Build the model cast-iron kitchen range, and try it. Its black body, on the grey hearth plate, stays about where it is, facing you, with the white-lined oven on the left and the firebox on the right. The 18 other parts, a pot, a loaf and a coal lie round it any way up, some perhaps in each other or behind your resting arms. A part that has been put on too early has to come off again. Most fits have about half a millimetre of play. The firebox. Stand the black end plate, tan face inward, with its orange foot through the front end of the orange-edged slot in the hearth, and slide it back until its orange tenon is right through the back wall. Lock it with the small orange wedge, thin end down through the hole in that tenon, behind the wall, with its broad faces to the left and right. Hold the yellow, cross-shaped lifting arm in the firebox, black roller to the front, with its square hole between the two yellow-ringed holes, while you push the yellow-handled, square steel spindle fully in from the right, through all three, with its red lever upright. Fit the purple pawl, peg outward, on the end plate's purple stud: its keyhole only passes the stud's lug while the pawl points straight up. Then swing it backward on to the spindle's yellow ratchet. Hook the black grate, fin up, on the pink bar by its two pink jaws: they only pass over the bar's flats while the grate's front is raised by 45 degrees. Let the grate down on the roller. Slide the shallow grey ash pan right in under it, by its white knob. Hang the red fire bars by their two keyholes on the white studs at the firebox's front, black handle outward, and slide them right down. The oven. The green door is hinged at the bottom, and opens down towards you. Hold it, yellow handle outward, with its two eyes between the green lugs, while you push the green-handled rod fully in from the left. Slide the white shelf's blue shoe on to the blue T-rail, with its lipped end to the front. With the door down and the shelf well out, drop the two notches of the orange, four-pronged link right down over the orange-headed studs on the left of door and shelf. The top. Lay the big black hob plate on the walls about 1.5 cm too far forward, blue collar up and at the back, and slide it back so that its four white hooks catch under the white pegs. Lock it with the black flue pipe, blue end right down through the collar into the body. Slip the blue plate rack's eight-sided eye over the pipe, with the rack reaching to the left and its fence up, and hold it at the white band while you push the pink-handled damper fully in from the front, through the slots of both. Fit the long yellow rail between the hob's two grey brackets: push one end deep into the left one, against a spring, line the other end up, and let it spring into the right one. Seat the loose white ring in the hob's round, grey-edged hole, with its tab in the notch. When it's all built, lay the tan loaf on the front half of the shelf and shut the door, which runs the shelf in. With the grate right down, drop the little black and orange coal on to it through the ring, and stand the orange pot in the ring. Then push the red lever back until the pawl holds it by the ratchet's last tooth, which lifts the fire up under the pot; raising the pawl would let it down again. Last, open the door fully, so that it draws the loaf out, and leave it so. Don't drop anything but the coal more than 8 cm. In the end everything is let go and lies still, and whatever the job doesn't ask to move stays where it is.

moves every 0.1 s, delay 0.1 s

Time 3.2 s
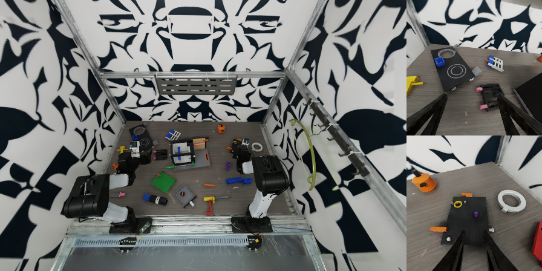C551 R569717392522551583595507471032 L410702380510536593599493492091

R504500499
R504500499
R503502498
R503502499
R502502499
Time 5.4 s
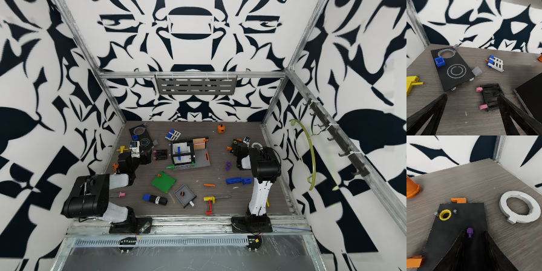C551 R574725401526551582594508466032 L410702380510536593599493492091

R498500509500497499500
R497500506499496499500
R497500505499496499500
R497500505499496499500
R497500505499497500500
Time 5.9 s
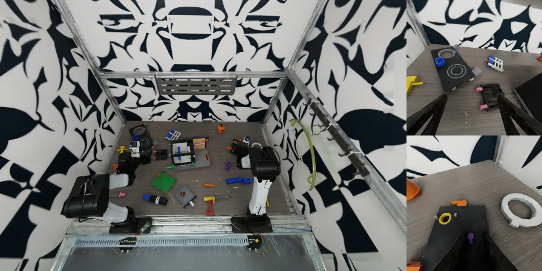C551 R575725402526550583594508466032 L410702380510536593599493492091

R497500504
R498500502
hold
hold
hold
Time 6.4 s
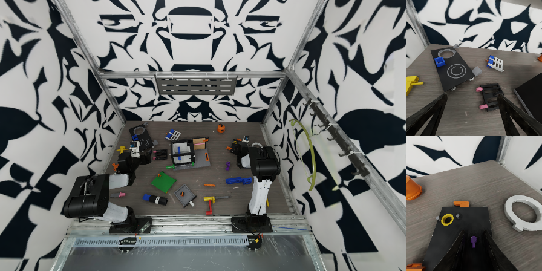C551 R574725404523550583595508468032 L410702380510536593599493492091

R500500500500500500469
R500500500500500500469
R500500499500500500488
R500500499500500500493
R500500499500500500493
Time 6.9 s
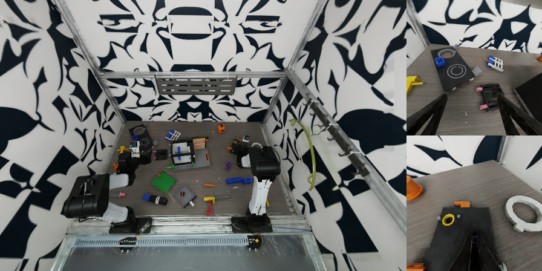C551 R574725404523551583595508469009 L410702380510536593599493492091

R500500499500500500493
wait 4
R499497494495500500493 L505515484487498493500
R498493489491499501493 L511530468474496486500
R488492484486497507493 L522516457473496481500
R478491482484495513493 L531499454477496479500
R466479484485494523493 L543479457484499481500
R456468486486494531493 L550470460489502482500
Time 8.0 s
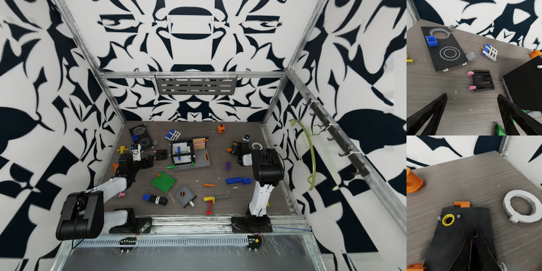C551 R572723399519562576595508470009 L417703369517551584597476495091

R450464483485499538493 L557467465492505485500
R448462481483503541493 L558466469494506486500
R449469475479508542493 L563465476496507489500
R451476469475511541493 L564463482499507490500
R455482466472515538493 L570464489501507492500
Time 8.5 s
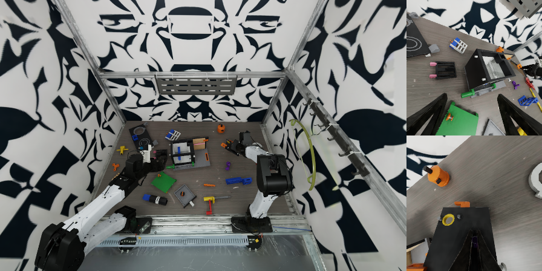C551 R557713394490578562584540464009 L445687357539549578589460480091

R458483465470517536493 L572466495503505493500
R459482466469520532493 L576477501504503495500
R461483466467522530493 L577481505506501495500
R461485466465523526493 L577494509508500496500
R461489466462524524493 L577502510508499495500
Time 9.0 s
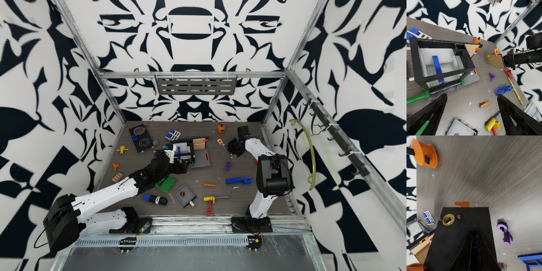C551 R544708383469587537555549432009 L479682352553548570584457466091

R461489470463523520493 L565521509506498497500
R461487473465522517493 L554534507504498499500
R462485477469520514493 L530540505502498502500
R463483480472518511493 L514541503500498504500
R464484482475516509493 L505520504
